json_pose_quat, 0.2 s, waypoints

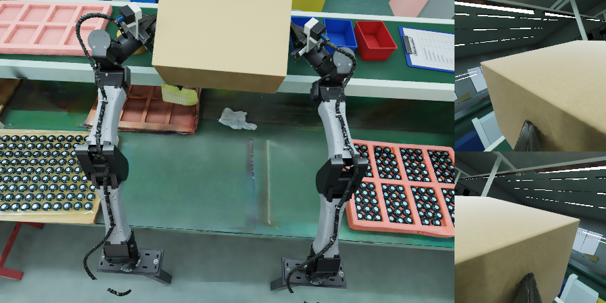R 590 -150 517, 58 71 39, 59 -70 40, 0. L 586 225 522, 62 -70 34, -61 -71 -35, 0. Camera -115 0 977, 51 1 -86, 6 -100 3
{"right": {"position": [0.590, -0.150, 0.517], "rotation": [0.184, -0.431, -0.342, -0.815], "gripper": 0.000}, "left": {"position": [0.586, 0.225, 0.522], "rotation": [0.188, 0.470, -0.331, 0.796], "gripper": 0.000}}

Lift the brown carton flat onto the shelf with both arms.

{"right": {"position": [0.577, -0.113, 0.521], "rotation": [0.201, -0.424, -0.354, -0.809]}, "left": {"position": [0.578, 0.185, 0.525], "rotation": [0.204, 0.459, -0.347, 0.792]}}
